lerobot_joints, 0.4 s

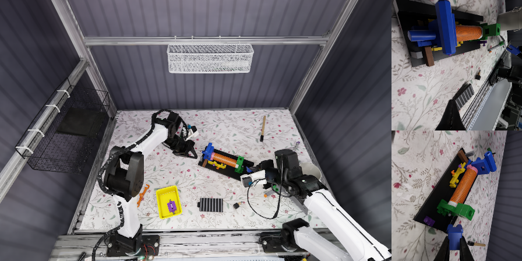R joints 15 50 35 -31 -16 -89, 245 -186 148, 57 44 -69, 71 17 69, 15. L joints -21 111 89 -59 44 4, 328 56 132, -15 -68 -72, -42 -62 67, 0. Camera -123 62 872, 63 -1 -78, -2 -100 0
{"right_j1.pos": 15.3, "right_j2.pos": 49.7, "right_j3.pos": 35.2, "right_j4.pos": -31.3, "right_j5.pos": -15.7, "right_j6.pos": -89.0, "right_grip.pos": 16, "left_j1.pos": -20.6, "left_j2.pos": 110.9, "left_j3.pos": 89.3, "left_j4.pos": -59.5, "left_j5.pos": 44.3, "left_j6.pos": 4.4, "left_grip.pos": 0}

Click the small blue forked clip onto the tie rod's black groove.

{"right_j1.pos": 4.0, "right_j2.pos": 58.9, "right_j3.pos": 41.8, "right_j4.pos": -40.2, "right_j5.pos": -25.3, "right_j6.pos": -80.1, "right_grip.pos": 0, "left_j1.pos": -18.4, "left_j2.pos": 116.3, "left_j3.pos": 87.1, "left_j4.pos": -49.6, "left_j5.pos": 48.7, "left_j6.pos": 25.4, "left_grip.pos": 0}
